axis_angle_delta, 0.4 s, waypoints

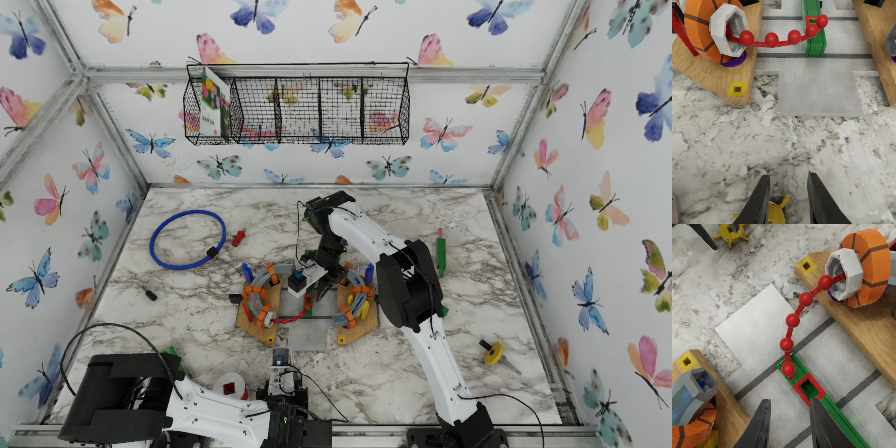R 314 -7 82, -40 31 -86, 63 77 -2, 31. L 128 45 39, 78 0 -62, 0 -100 1, 29. Camera -122 -60 883, 63 0 -78, 0 -100 0

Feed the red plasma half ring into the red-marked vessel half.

right position: -0.6 0.7 -0.2; rotation: 0.92 -0.06 0.38 2.7; gripper: 3.2
left position: 0.0 0.0 0.0; rotation: 0.24 -0.94 0.23 0.1; gripper: 2.9
